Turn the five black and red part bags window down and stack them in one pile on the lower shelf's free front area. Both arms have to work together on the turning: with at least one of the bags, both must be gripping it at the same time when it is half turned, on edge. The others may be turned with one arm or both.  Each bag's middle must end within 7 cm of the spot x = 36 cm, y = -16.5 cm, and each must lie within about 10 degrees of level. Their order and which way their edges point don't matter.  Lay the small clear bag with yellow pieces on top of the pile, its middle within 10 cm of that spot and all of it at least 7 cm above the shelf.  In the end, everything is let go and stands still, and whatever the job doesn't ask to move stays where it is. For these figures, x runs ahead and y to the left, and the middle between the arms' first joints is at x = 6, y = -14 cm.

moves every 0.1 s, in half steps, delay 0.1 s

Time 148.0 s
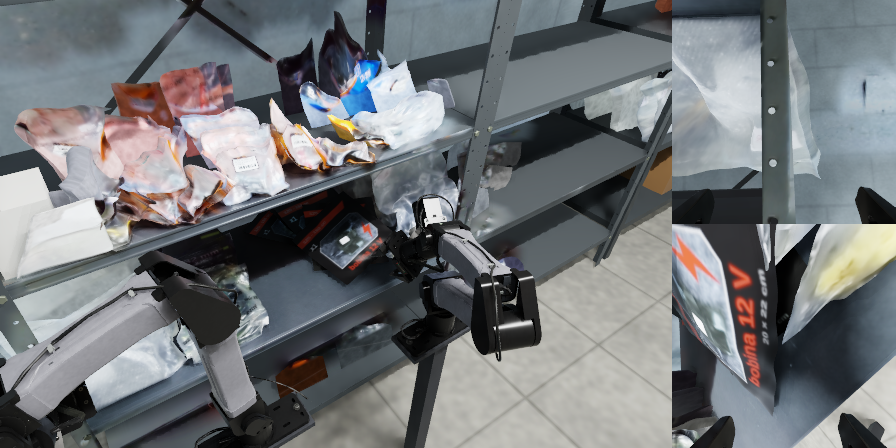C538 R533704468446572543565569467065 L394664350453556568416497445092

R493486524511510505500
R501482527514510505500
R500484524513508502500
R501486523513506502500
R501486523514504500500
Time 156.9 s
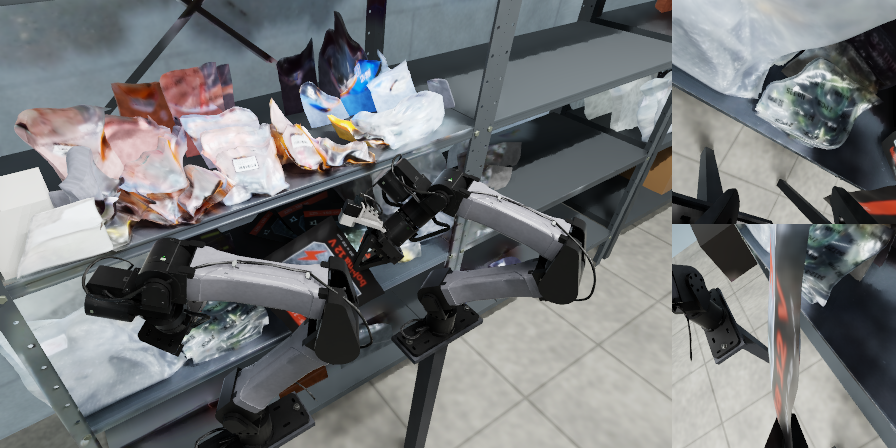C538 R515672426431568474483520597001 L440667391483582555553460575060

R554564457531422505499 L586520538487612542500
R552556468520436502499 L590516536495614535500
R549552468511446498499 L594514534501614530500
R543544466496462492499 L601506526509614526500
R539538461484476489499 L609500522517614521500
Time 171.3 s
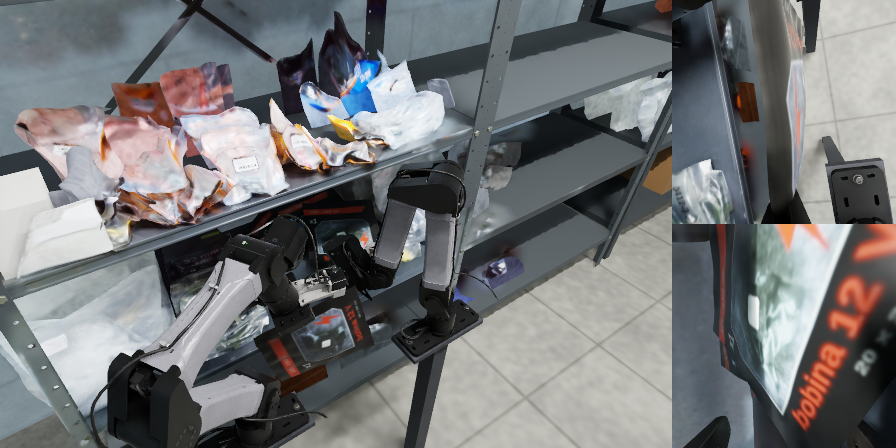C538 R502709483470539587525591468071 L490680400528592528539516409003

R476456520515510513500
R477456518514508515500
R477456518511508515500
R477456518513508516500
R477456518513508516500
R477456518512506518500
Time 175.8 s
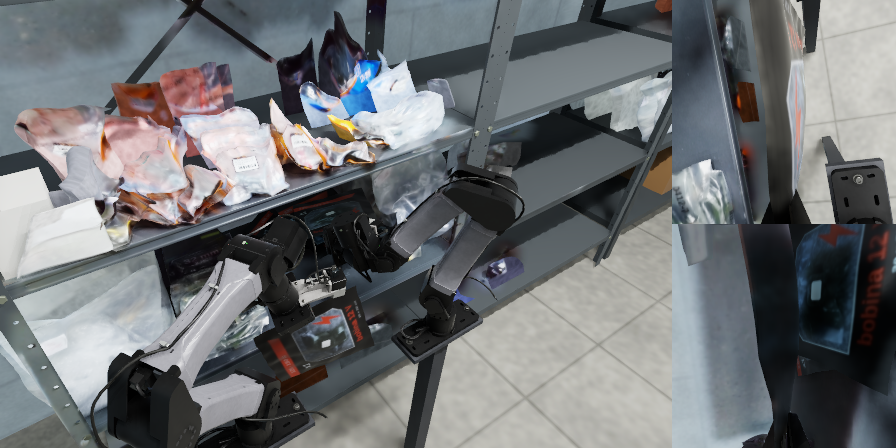C538 R498689483458530586522595477003 L490680400528592528539516409003

R494498498
R496498499
R496498499
R496498499
R496498499
R496496499
R497494500
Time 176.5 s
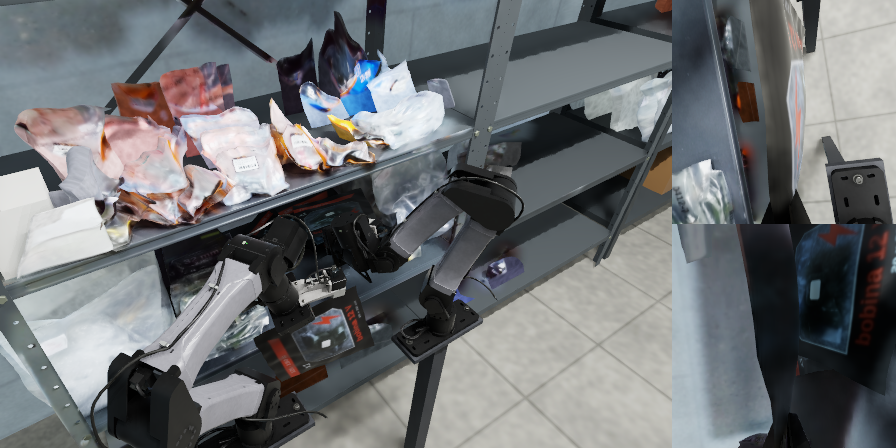C538 R498690482458531585523595477003 L490680400528592528539516409003

R497494500
R497494500
R497494500
R499494502
R499494502
R499494502
R499494502
R499494502
R499494502
R499494502
R507496490508492486498
R515496479516484470498
R519486455530462453498
R527490433539446437498
R531498441548436424498
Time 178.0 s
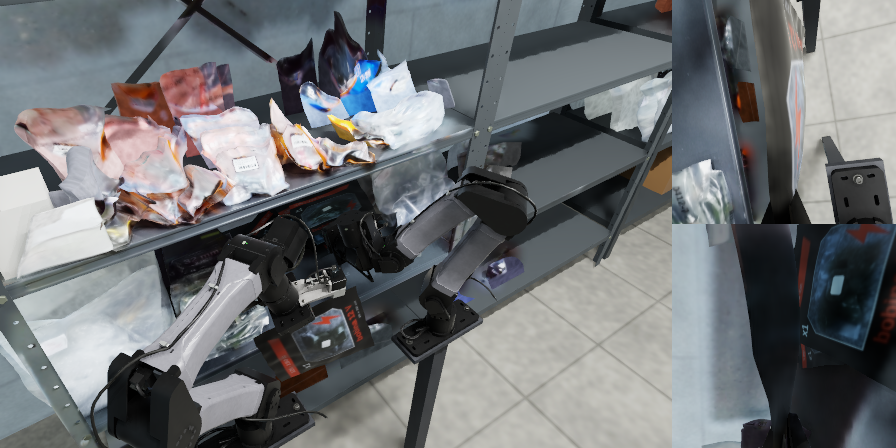C538 R499682478449523583533594494003 L490680400528592528539516409003

R525506457556432417498
R526522487558438409498 L494496501500494503497
R529534508560446403498 L487492501502490504497
R530542516560450400498 L485456519517480504497
R529540515560450400498 L482422536531472505497
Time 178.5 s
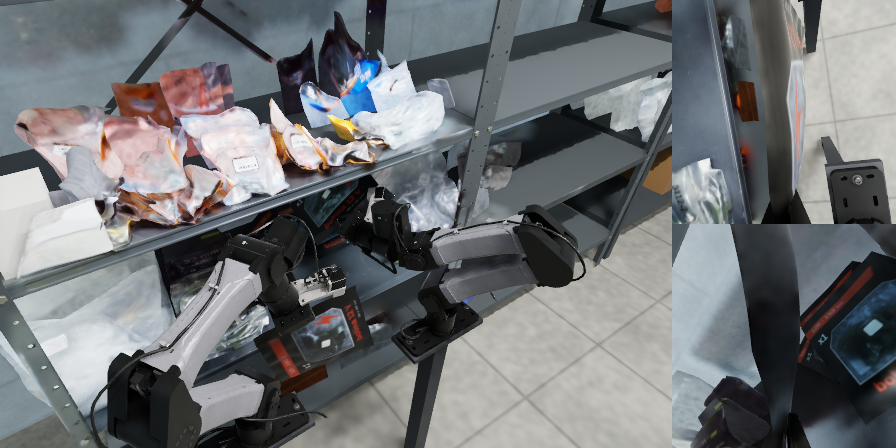C538 R506676478437519575562571534003 L489680400527592529541516410003

R530530509561450406498 L497370574562472499497
R534516504565448411498 L514332602586474496497
R539502496567448418498 L525354622596478499497
R546492490572450421498 L530380635601478502497
R552484488568460430498 L522430632594474512497
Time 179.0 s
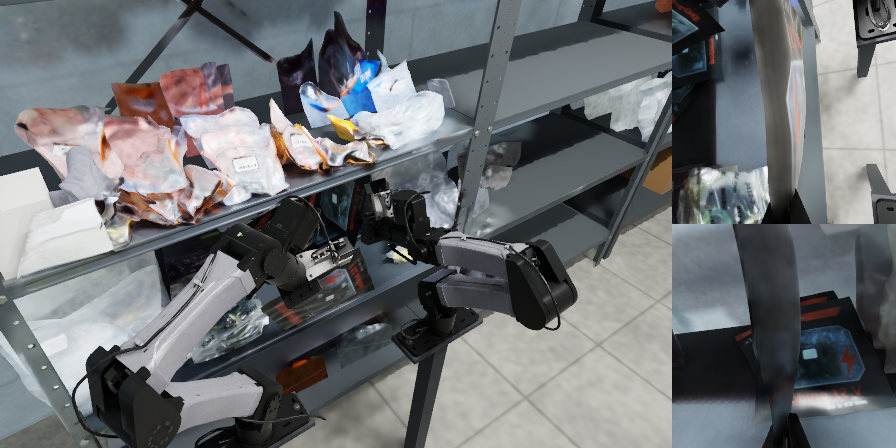C538 R518681485437528573577512562003 L493663412523577559546545424003

R555478487563470437498 L517470626587470519497
R542480488545480456498 L510490612576468524497
R531484490531488473498 L508490603573468524497
R506488487516486487498 L510486590570470522497
R496494488506488495498 L511486578567472520497
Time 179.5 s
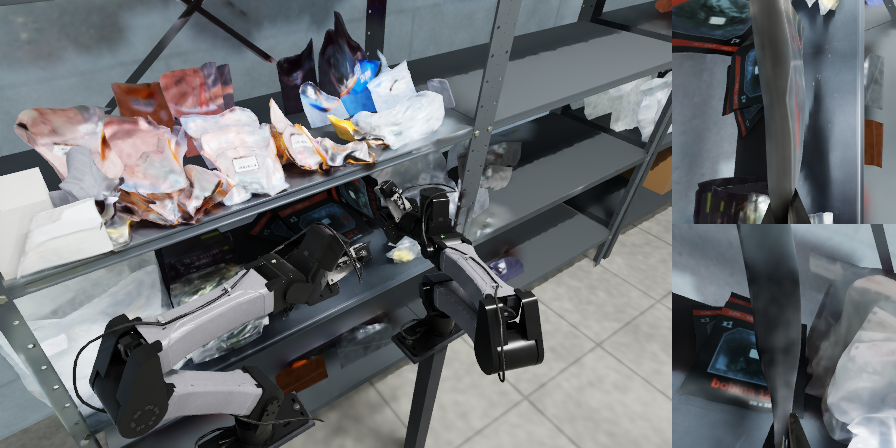C538 R531676487442522578571466562003 L497671429506553584540576449003

R489498485501488498498 L508480562563472517497
R491498489497490500498 L508470552561472513497
R491498489498492503498 L504470539556472510497
R492496490498492503498 L498474530552472509497
R494496491498494503498 L491478520548472509497
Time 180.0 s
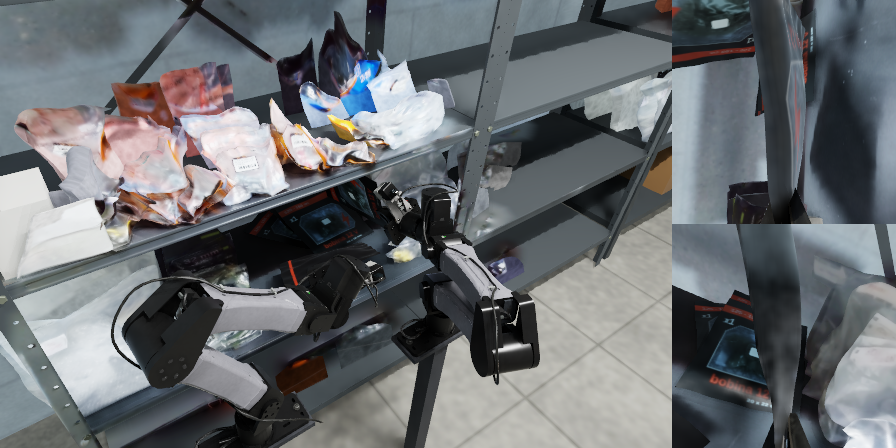C538 R530676486440522577567463564003 L500681438491533594526592470003

R496496495 L485482514545470509497
R500496497 L479486505540468509497
L474490499538468509497
L466496489533468508497
L461502485528466509497
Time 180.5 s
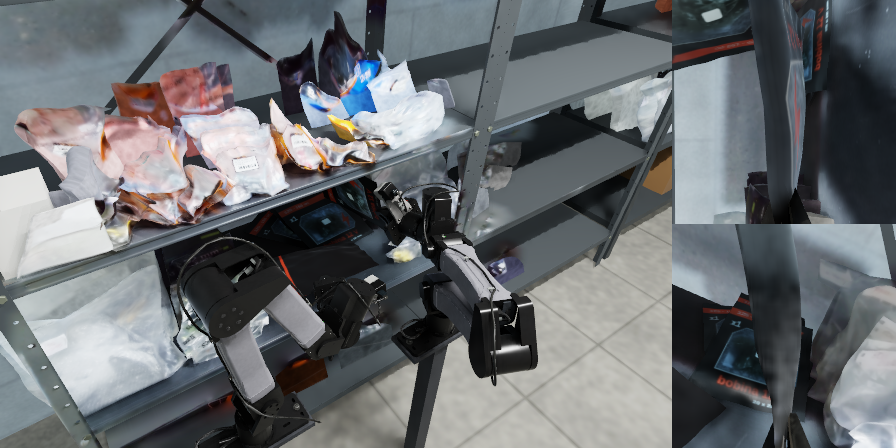C538 R530676485437522575566464566003 L499689440478517596513598486003

L460520480519470511497
L460538480511474512497
L468546480506480509497
L477544484505484503497
L485530490507488497497
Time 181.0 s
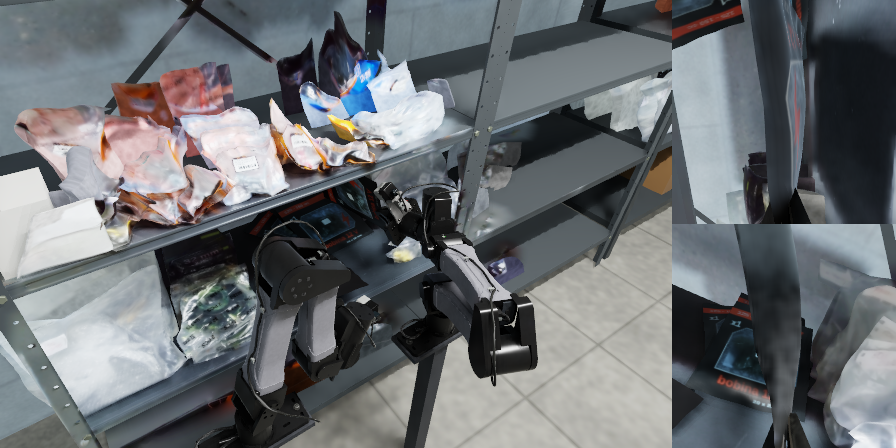C538 R530676485437522575566464566003 L494702438468512594500599487003

L489524492508488496497
L490510493509488494497
L490502493509490497497
L492498494507490500497
L492496494506490502497
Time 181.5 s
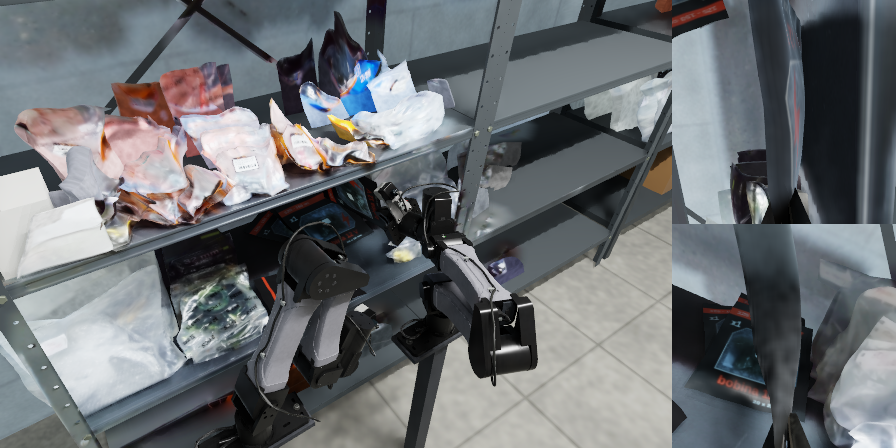C538 R530676485437522575566464566003 L493707437467513594501599487003

L492494494505490503497
L492494494505490503497
L492494494505490503497
L492494494505490503497
L493496495503492502497
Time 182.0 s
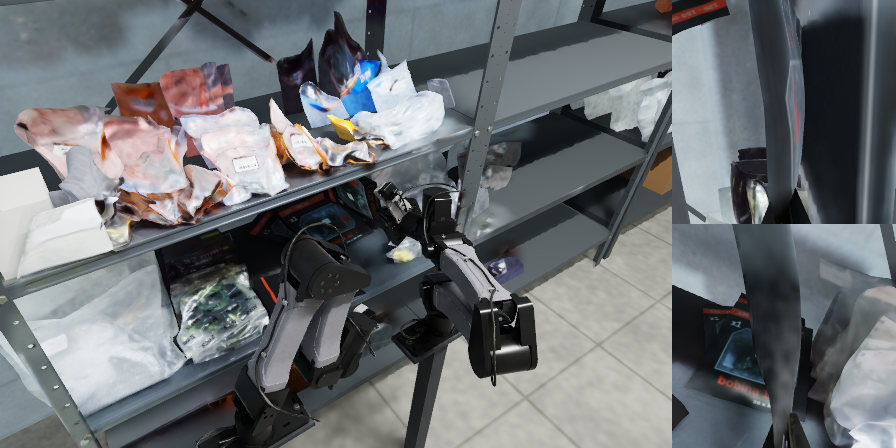C538 R530676485437522575566464566003 L492707437465511593501599488003

L495498497502494501497
hold
hold
hold
hold
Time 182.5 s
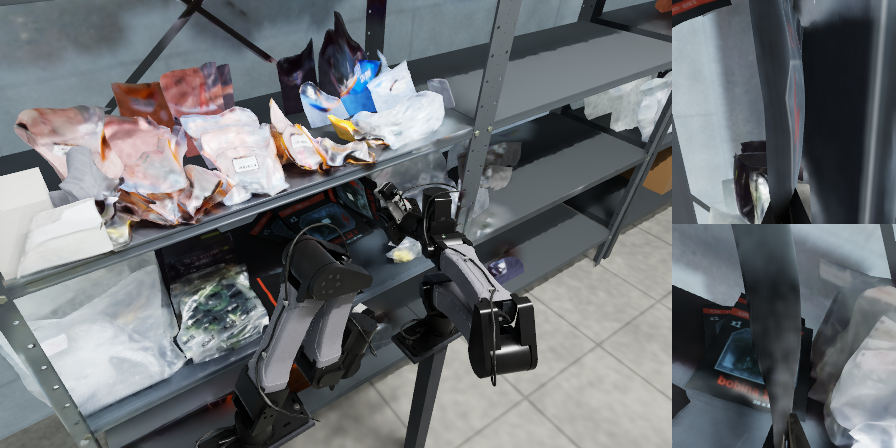C538 R530676485437522575566464566003 L492706436462510592500599489003

hold
L503496502
L503496502
L503496502
L502496501
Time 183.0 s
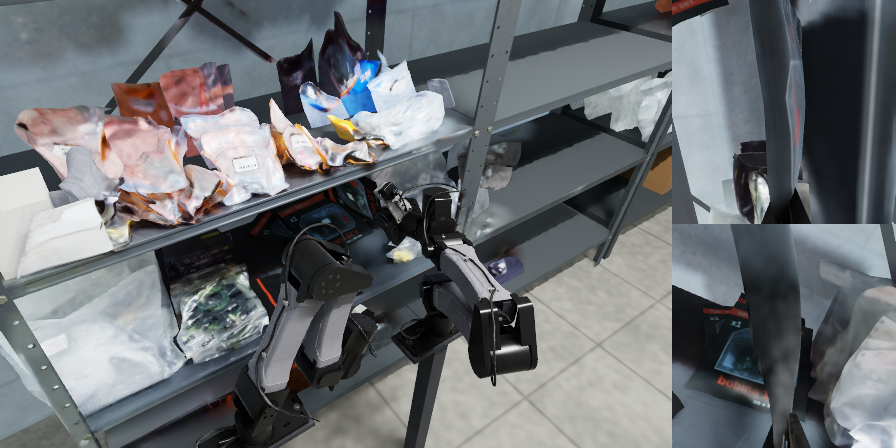C538 R530676485437522575566464566003 L492707436462510592499599489003

L502496501
L502496501
L502496501
hold
hold
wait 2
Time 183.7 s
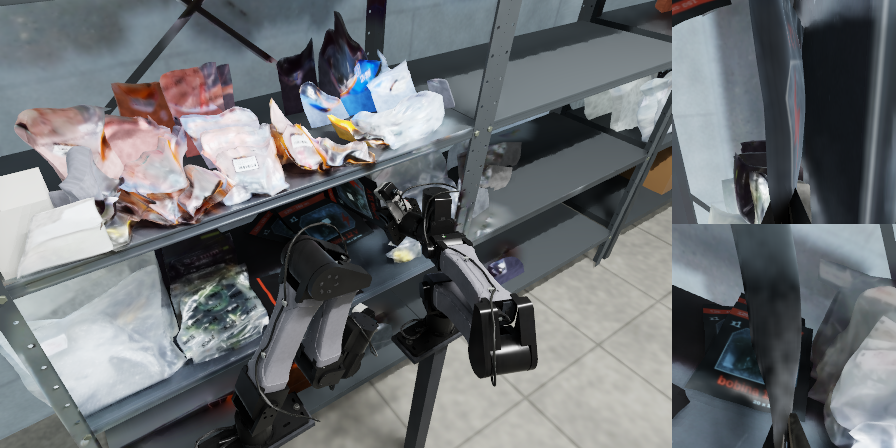C538 R530676485437522575566464566003 L492706436462510592500599489003

L500500500500502500540
L500500500500502500540
L500500500500502500540
L500502500500502500540
L500502500499502502536
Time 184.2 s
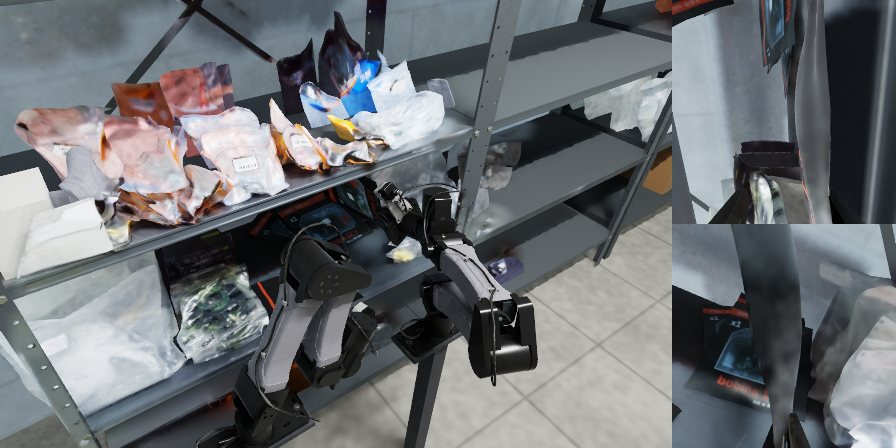C538 R530676485438522575566464566003 L492706437463510592502599490058

L498504499498502503517
L498508499
L497508498
L497510498
L497510498
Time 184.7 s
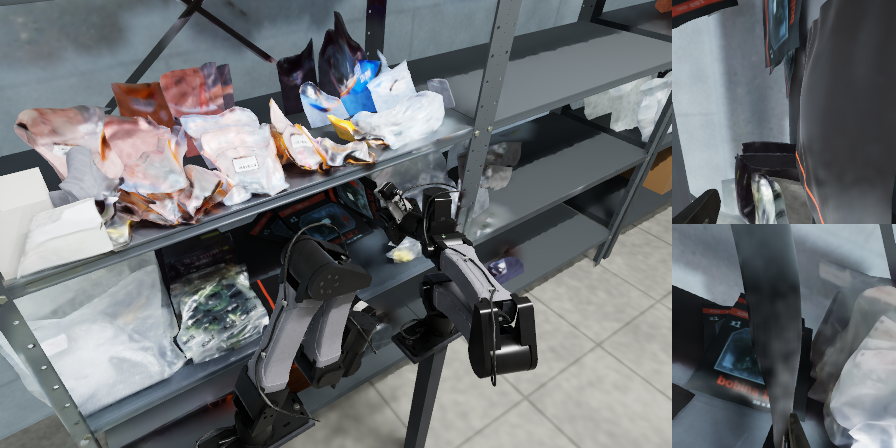C538 R530676485438522575566464566003 L492705437463509593502600491084

L497508498
L496506499
L498506496
L499508494
L502512480494506501500
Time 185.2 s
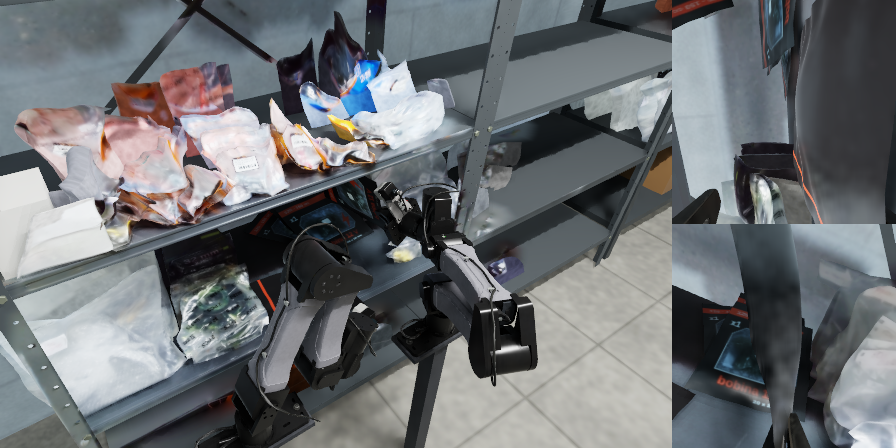C538 R530676485438522575566464566003 L492706436464510593500599490084

L506514463493512500500
R503500502500504500498 L513518446489520502500
R508500506501506498498 L519514438489526502500
R514502515502516494498 L526520445479532502500
R520502521502522490498 L529528452469536505500
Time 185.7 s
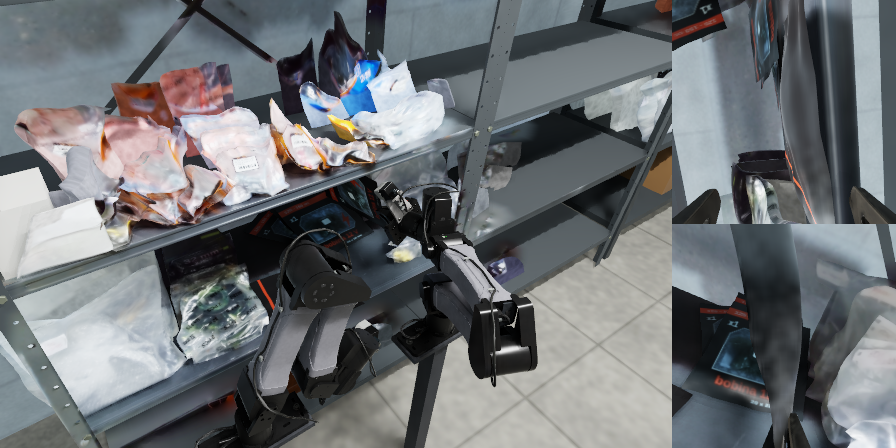C538 R531675486439522576567463564003 L495709428476515596497599484084

R515500520505528482498 L523522474462530498500
R506496519506528477498 L515518489456524494500
R498498513506526475498 L503512495452520488500
R501500513504530473498 L495514497448518488500
R505502506502532472498 L491512492445520488500
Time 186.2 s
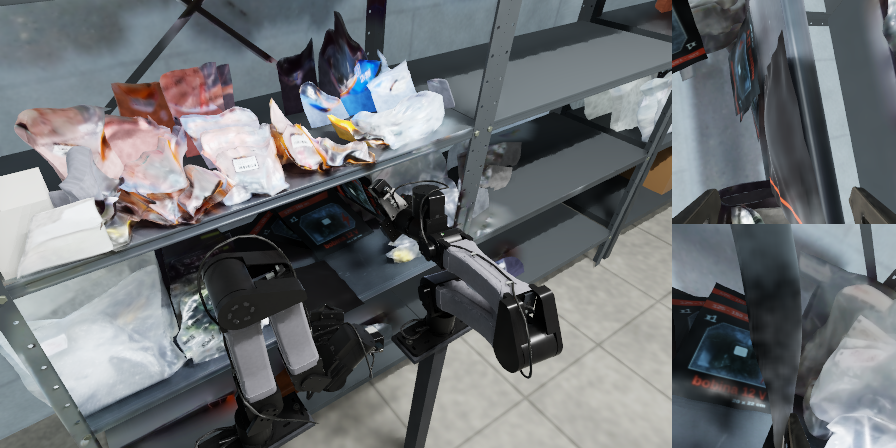C538 R530674488451524584571455555003 L500707425496534594502594466084

R506498502502534472498 L494508488443522487500
R507498493504534473498 L493492483444526483500
R508500489503534475498 L490482479446528479500
R509506477500534478498 L484468467448528476500
R512508469499534480498 L484460457451530473500
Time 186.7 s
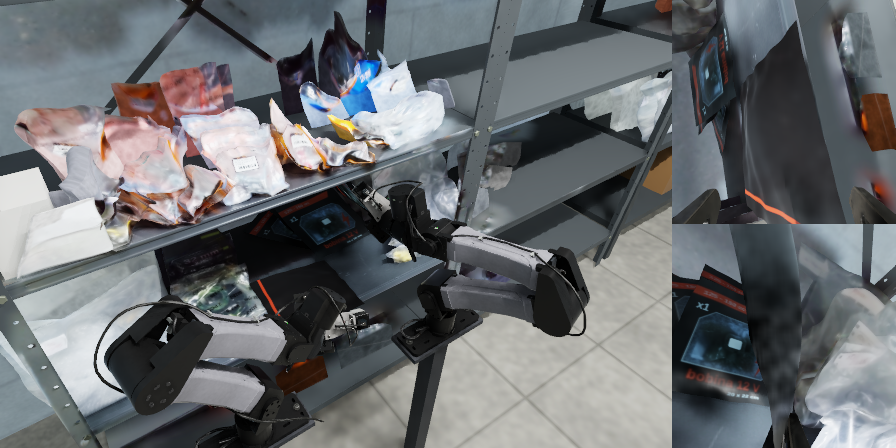C538 R525672485463528588568444547003 L495703427510556582515581443084

R510508458500530478498 L480446445455530471500
R508510450503526475498 L480436435461530468500
R500508444506518470498 L482428424467528467500
R493506439508512467498 L487424418472526466500
R491502440512508462498 L489420414478522465500
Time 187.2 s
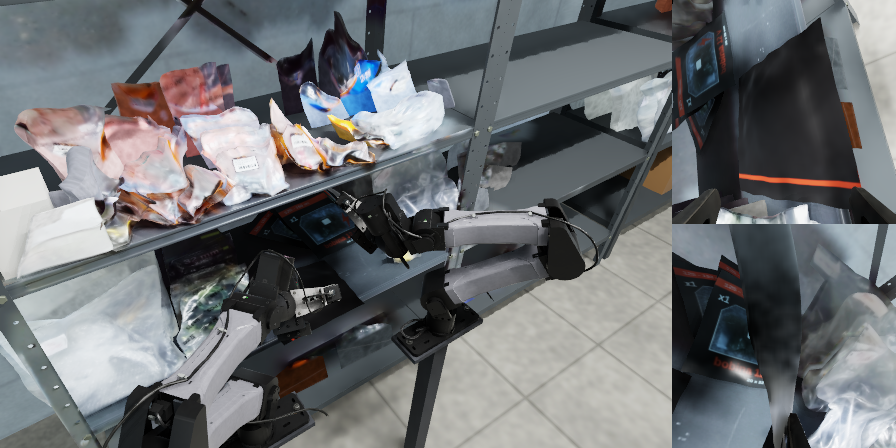C538 R517671471468533589562436546003 L483688422526567570528564429084

R491500443516504460498 L493418412484518464500
R499502448521504459498 L501416415491512464500
R504506452526504459498 L509416416495510465500
R505512455533502460498 L509418431503500468500
R499516456541500458498 L506418443508492471500
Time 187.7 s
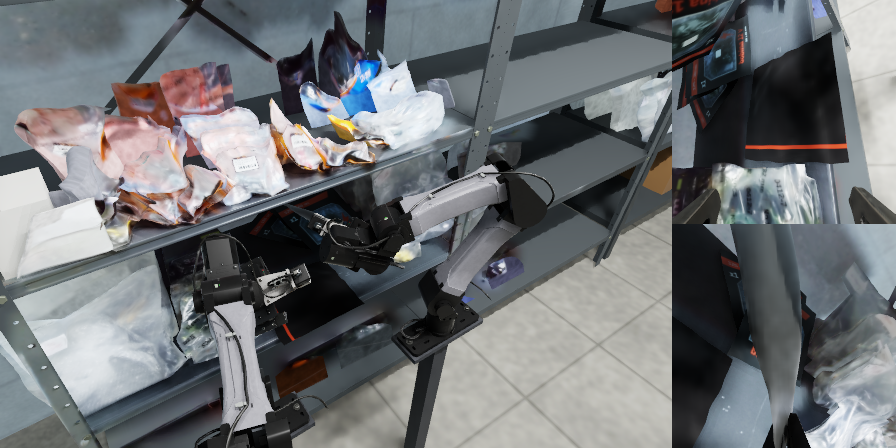C538 R507673458470539587547427549003 L474673414531564571542557430084

R501530460551494458498 L507436459506492477500
R501538460558490455498 L506448470505492482500
R508544464562484456498 L518468478503500485500
R507544466562478456498 L526478484502504487500
R509542470561476457498 L530482485501508488500
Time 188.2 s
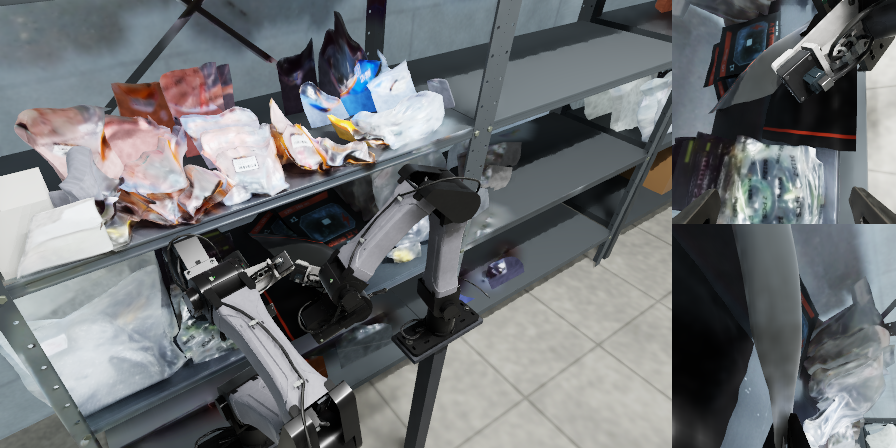C538 R503688446476529593528411535003 L469665410525559577554557438084

R508540471560474456498 L529482486501506491500
R506538477555476460498 L526482487501506491500
R505536482548478463498 L526480487501506491500
R506524492541482465498 L524484487501504491500
R504516498536486466498 L517490490500504493500
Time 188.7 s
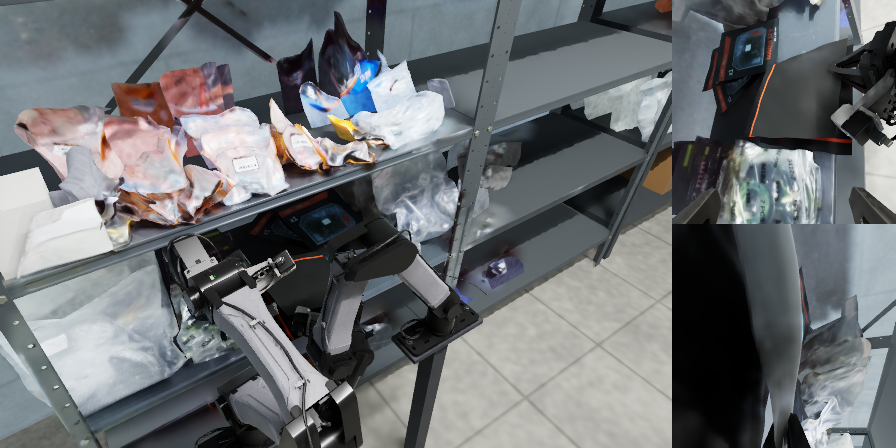C538 R504705441473512595515403516003 L470663409528558576554556437084

R506502502532486464498 L512498494
R506494502530488465498 L505498496
R508488503527488465498
R506486502526488467498
R508482503523488467498
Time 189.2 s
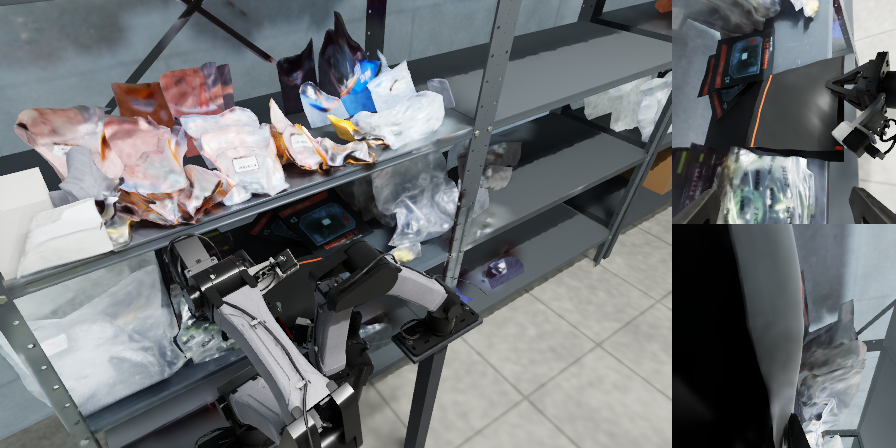C538 R503709441472507596513401511003 L472663408531558576555554436084

R508482503523488467498
R508482503524488466498
R508482503524488466498
R508482503522490469498
R506480502518492474498
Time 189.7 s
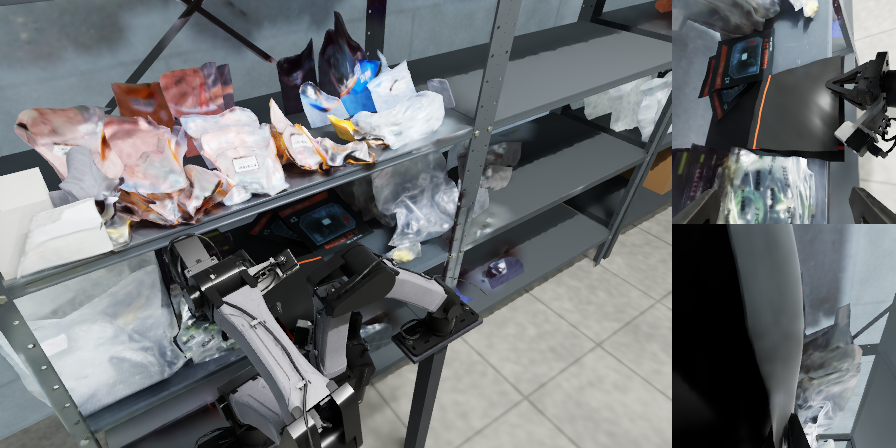C538 R504709441470504595509401507003 L472663408531557576554554436084

R504480501512496479498
R503482500510498482498
R503484500508500486498
R503486500508502489498
R503486502507502490498
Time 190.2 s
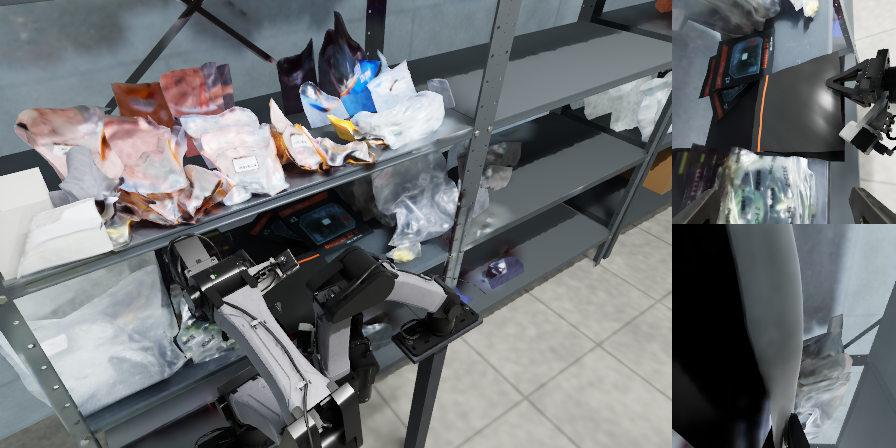C538 R504709441466502594503400504003 L472663408531557576554555436084

R503486502507504490498
R503486502507504490498
R503486502507504490498
R503486502507504490498
R503486502507504490498
R503486502507502490498
R503486502507502490498
R502486501507502490498
R502486501507502490498
R502486501506502487498
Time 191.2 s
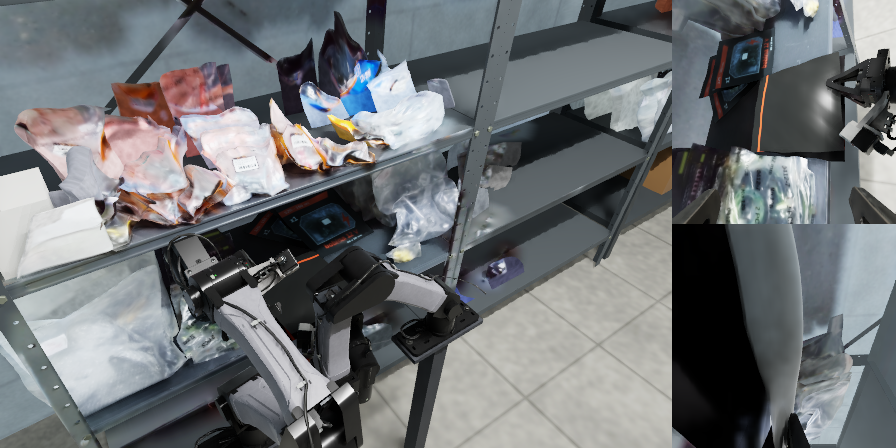C538 R504709441466502594504400504003 L472663408531557576554555436084

R502486501506500487498
R502486501506500487498
R502486501506500487540
R502486501506500487540
R507488500506504487540
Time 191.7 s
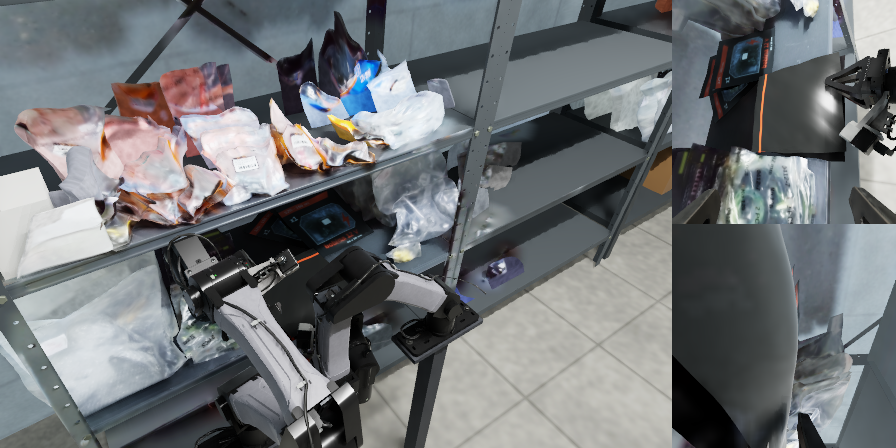C538 R504708441467502594503400503028 L472663408531557576554555436084

R513490499505506489535
R519490487502508490528
R527490472501508491512
R526496455493504495500
R521502442486500502500
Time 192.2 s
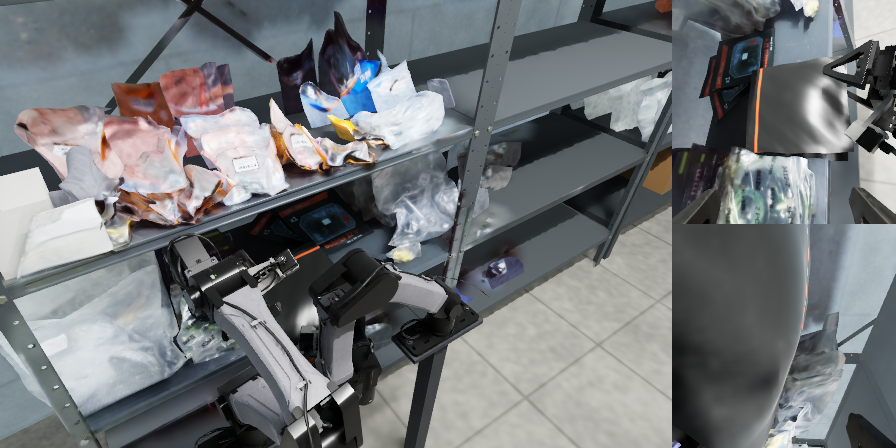C538 R506708438468502595497400501075 L472663408531557576554555436084

R509496445464502521500
R497492452443504540500
R486486471419510560500
R475494480404512575500
R461502493399516586500
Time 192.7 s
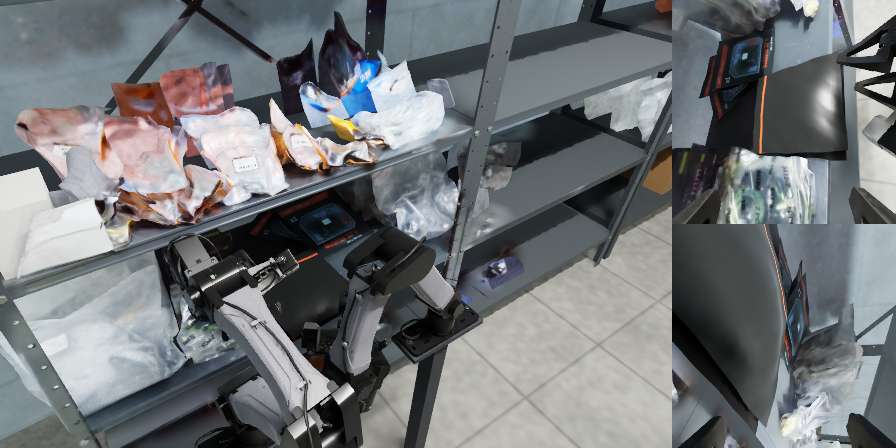C538 R508699430468523592514405529076 L472663408531557576554555436084

R443506497397520592500
R427506510401526600500
R413502517404528606500
R402496529412532612500
R392486537419534617500
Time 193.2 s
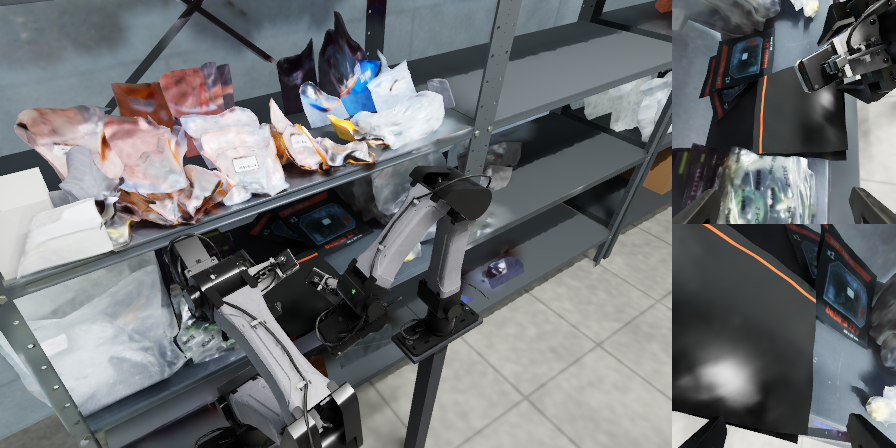C538 R507697438469553579558445560076 L472663408531557576554555436084

R384476544428532621500
R379464552435532625500
R378450559441530630500
R376432570448528634500
R382414579452526642500
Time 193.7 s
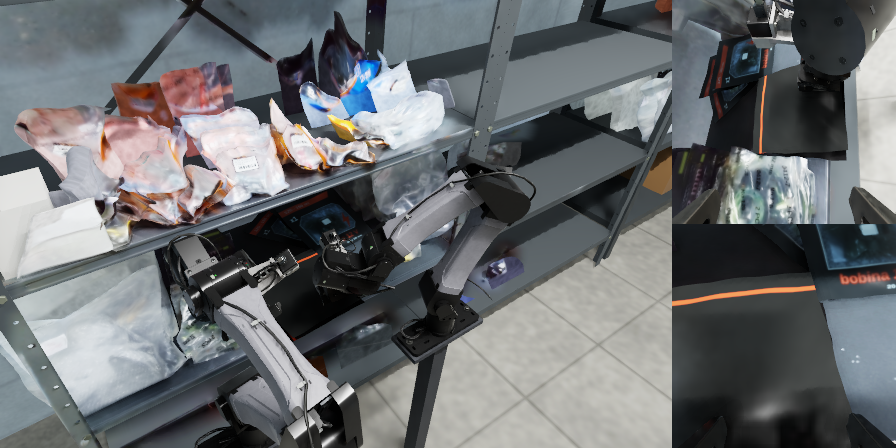C538 R501701452462565566588503548076 L472663408531557576554555436084

R387398589458524648500
R397380599462522656500
R406362607463522665500
R428354618468522665500
R448350627471522665500
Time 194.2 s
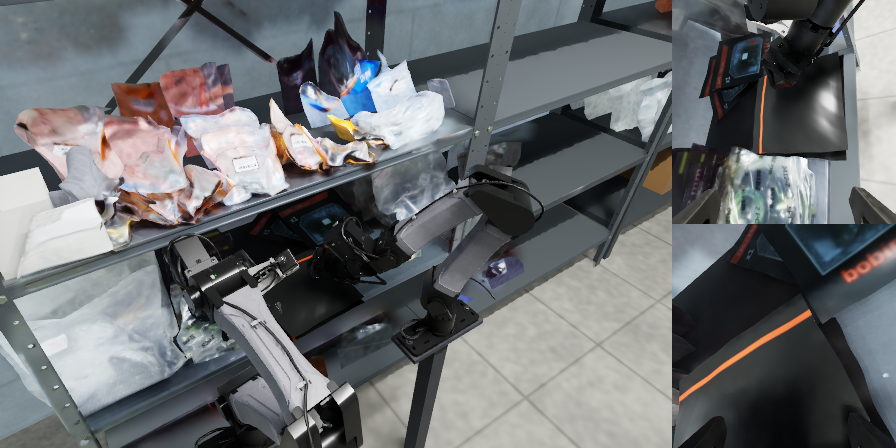C538 R495702465446560559582552523076 L472663408531557576554555436084

R473366633477524652500
R496380636481526640500
R518408632489532614500
R536434627496534590500
R524452595500526566500
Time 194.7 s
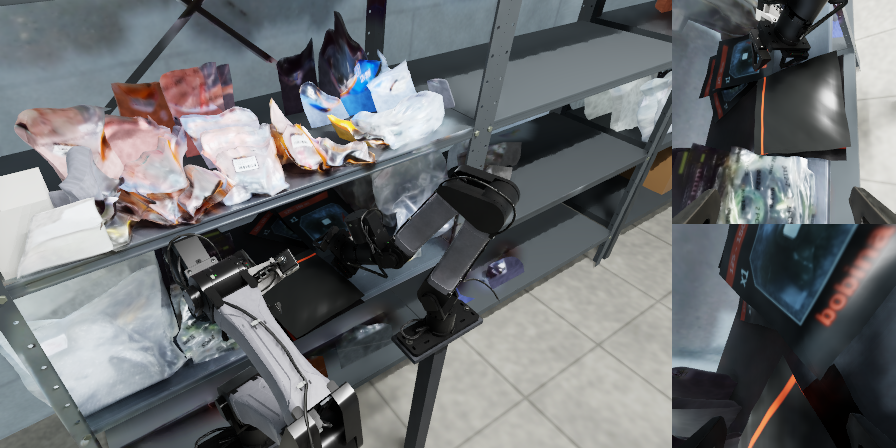C538 R499705481438550560556582490076 L472663408531557576554555436084

R498456559508514547500
R476456527516502533500
R481480516511500520500
R486490510508500513500
R491498506506500509500
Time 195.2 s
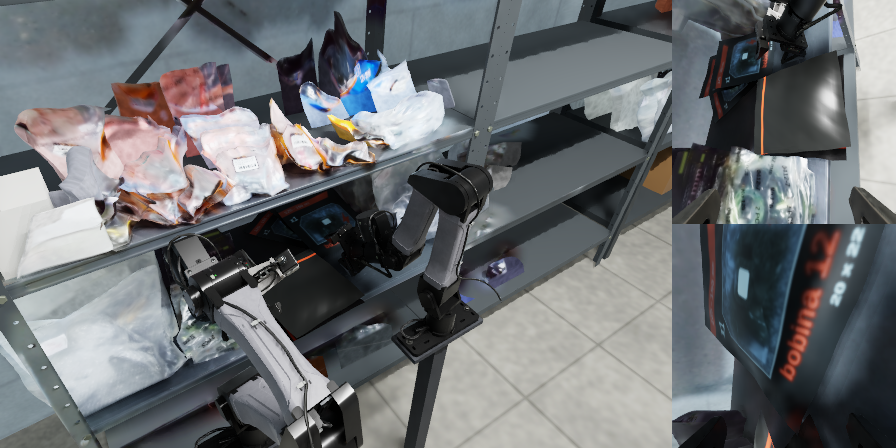C538 R503709489439547563544587478076 L472663408531557576554555436084

R495500504504500508500
R498502503503500507500
hold
hold
hold
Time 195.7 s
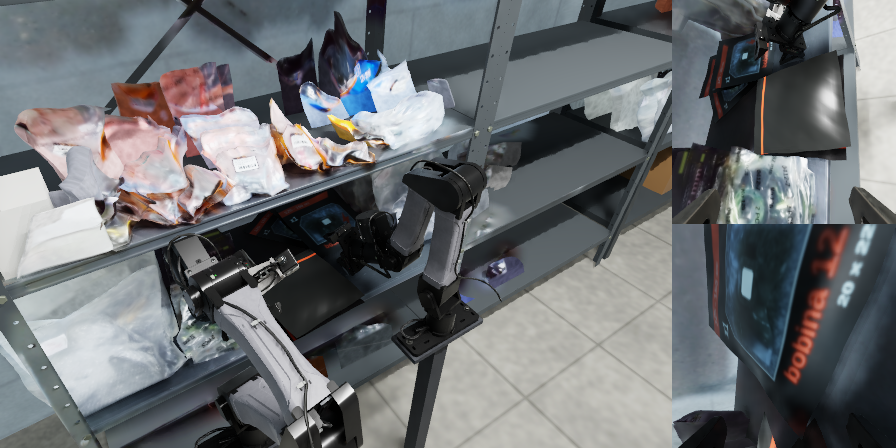C538 R502709490438546564543588479076 L472663408531557576554555436084

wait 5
R500498500
R500494500
R494494505
R488496511
R478494521
R472494527503500507500
R468484532504502512500
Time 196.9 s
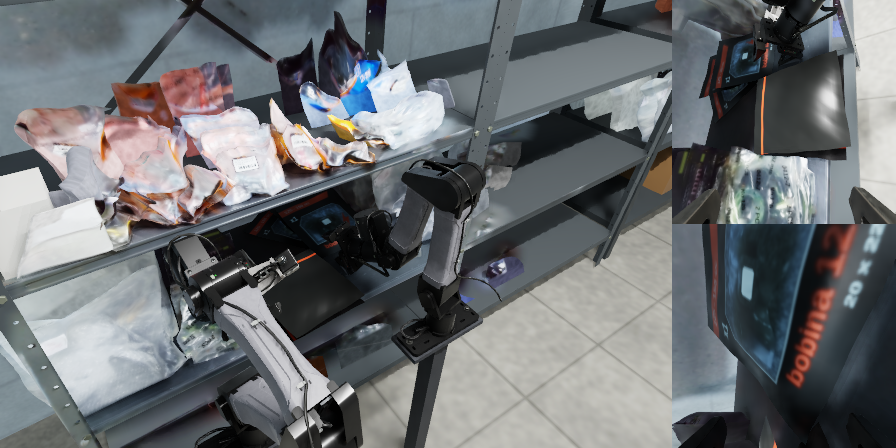C538 R500709491438547563543587478076 L472663408531557576554555436084

R467476533507504517500
R471468531507504522500
R474458531508506527500
R481448528510506531500
R481438531512508535500
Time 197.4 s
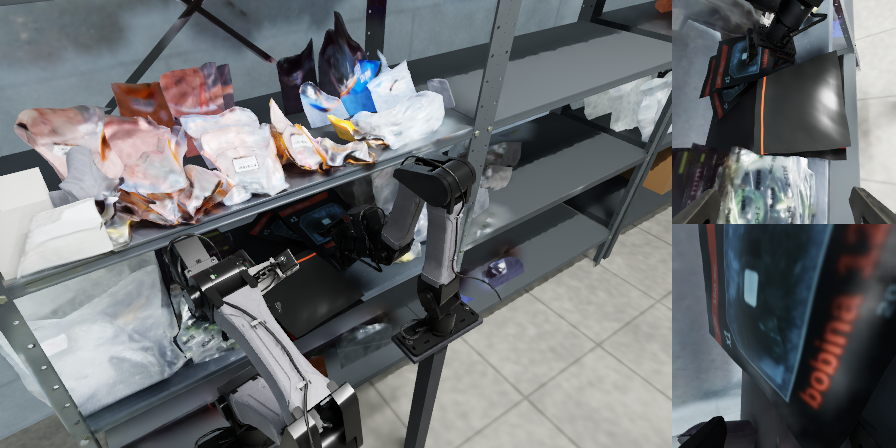C538 R497709495437546563539588474076 L472663408531557576554555436084

R482438529514506532500
R484436530517504529500
R482436529521504526500
R482436529521502526500
R482436529522502525500
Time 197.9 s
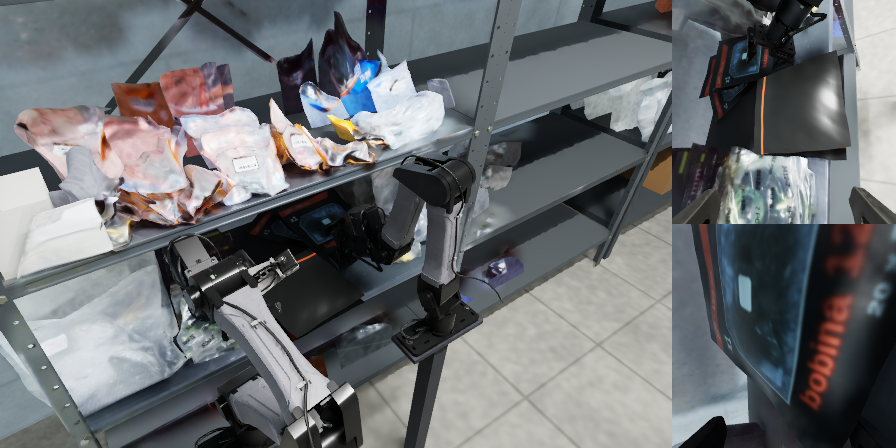C538 R497709495437546563535589470076 L472663408531557576554555436084

R481436528522502525500
R481436528523502523500
R481436528523502523500
R482436526523502523500
R484438526523502523500
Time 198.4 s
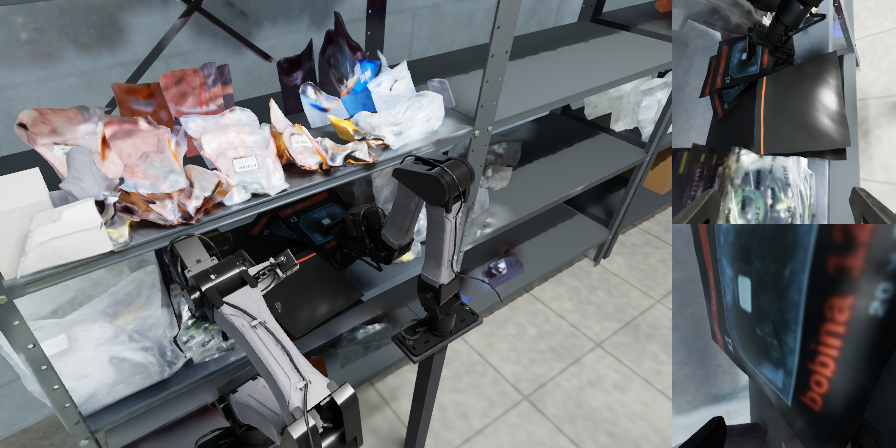C538 R497709495437546562534589470076 L472663408531557576554555436084

R484438526522502520500
R484438523522502520500
R485438521522502518500
R486438520522502518500
R485440519522502518500
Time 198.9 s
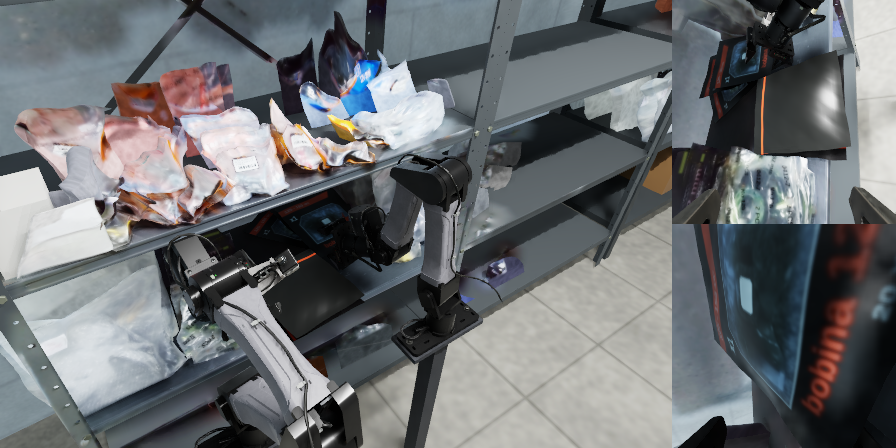C538 R496708496436544563533590470076 L472663408531557576554555436084

R486442517520502517500
R489450516517502514500
R491458513514502512500
R493466510510502510500
R494474508508502506500
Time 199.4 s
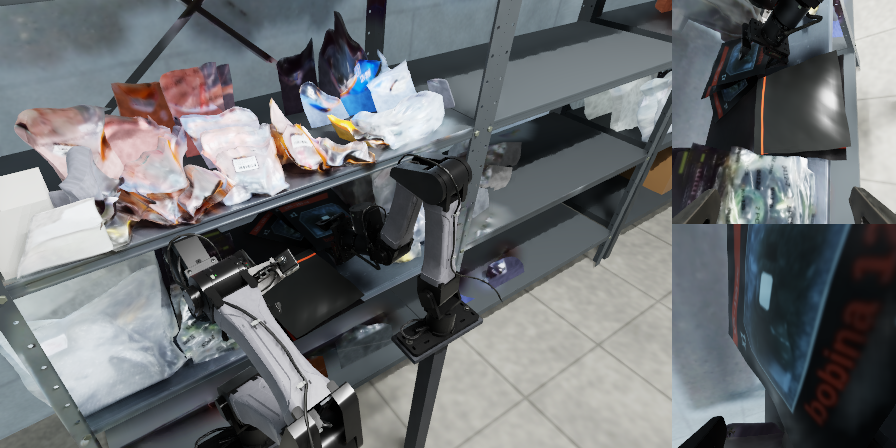C538 R495703498434537566527593476076 L472663408531557576554555436084

R497482505505500503500
R499490502
R500492500
R500494500
hold
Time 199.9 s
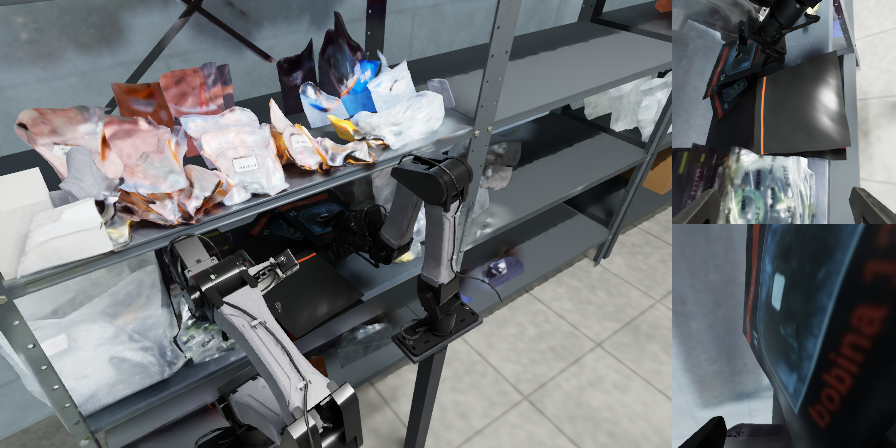C538 R495702498434534567526594477076 L472663408531557576554555436084

hold
hold
hold
hold
R498506499497500498460
R498506499495500494460
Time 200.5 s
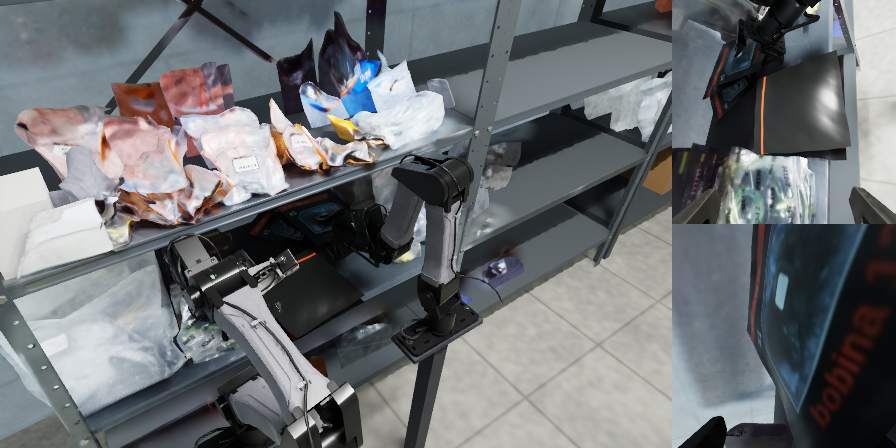C538 R495701498434534567525594478067 L472663408531557576554555436084

R497496500495498494460
R494492501493498493463
R492486487495494494472
R491484474495492494493
R488472472502490497500
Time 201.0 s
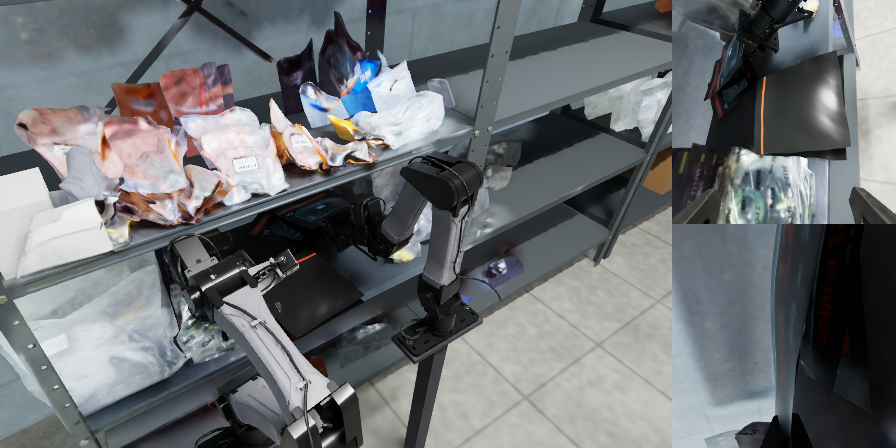C538 R493696499433532566523595478005 L472663408531557576554555436084

R487460474506490502500
R486478478504492498500
R490496483501492496497
R491508489499494494497
R493508493499496494497
